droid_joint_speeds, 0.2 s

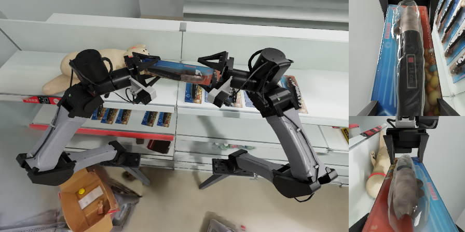R joints 28 58 80 -23 -50 -89, 176 -56 499, 21 98 -1, 4 0 100, 77. L joints -36 51 79 -26 27 87, 180 81 500, 47 -88 0, -3 -2 -100, 61. Camera -195 4 842, 51 3 -86, 7 -100 1

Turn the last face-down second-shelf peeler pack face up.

[-0.67, -0.17, -0.04, -0.16, -0.69, -0.02, 0.00, -0.06, -0.02, -0.03, 0.00, -0.07, -0.07, 0.78]
